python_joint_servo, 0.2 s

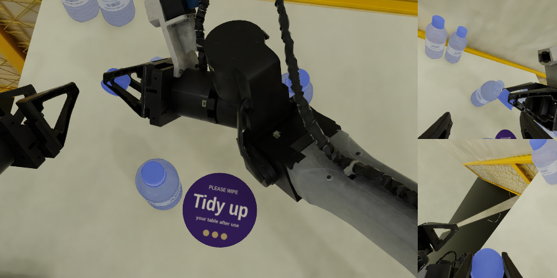R joints 45 104 65 20 -31 40, 304 117 211, 20 94 -28, 58 -34 -74, 30. L joints -30 40 35 -19 -9 -38, 261 189 239, 86 -32 -41, -8 -86 50, 73. Camera 92 -22 701, 29 4 -96, 13 -99 0
right.servo_j([0.790, 1.807, 1.135, 0.345, -0.548, 0.704])
right.gripper.move(0.030)
left.servo_j([-0.531, 0.701, 0.603, -0.328, -0.166, -0.656])
left.gripper.move(0.073)

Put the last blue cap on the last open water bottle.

right.servo_j([0.784, 1.710, 1.087, 0.187, -0.369, 0.325])
right.gripper.move(0.000)
left.servo_j([-0.522, 1.000, 0.911, -0.651, -0.210, -1.046])
left.gripper.move(0.074)
